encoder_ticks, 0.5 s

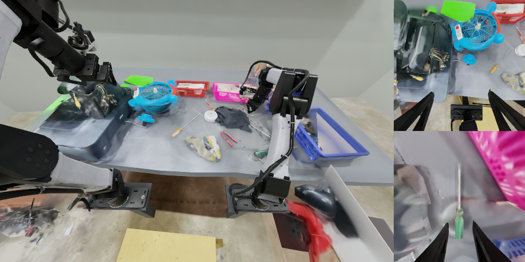R joints -12 139 119 -62 -2 -57, 496 -354 19, 15 2 -99, 70 -71 9, 39. L joints 13 78 100 -85 7 11, 276 307 307, 48 0 -88, 2 -100 1, 92. Camera -113 -16 542, 63 -1 -77, 1 -100 2
1916,3633,3407,1339,2021,1405,39,2198,2931,3185,1086,2124,2171,92

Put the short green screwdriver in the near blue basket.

1916,3634,3400,1346,2021,1405,39,2198,2931,3185,1086,2124,2171,92
